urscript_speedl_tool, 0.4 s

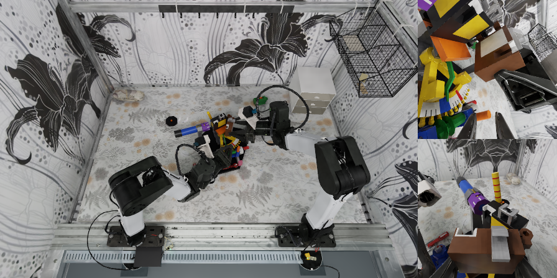R 93 745 502, -94 26 22, 23 0 97, 60. L 70 775 424, 58 16 80, 49 -85 -18, 19. Camera 903, -1 86 52, 100 1 0

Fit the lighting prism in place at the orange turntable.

speedl(in_tool([-0.007, 0.002, 0.000, 0.00, 0.00, 0.00]), a=5) # right
rq_move(202) # right
speedl(in_tool([0.000, 0.000, 0.000, 0.00, 0.00, 0.00]), a=5) # left
rq_move(201) # left
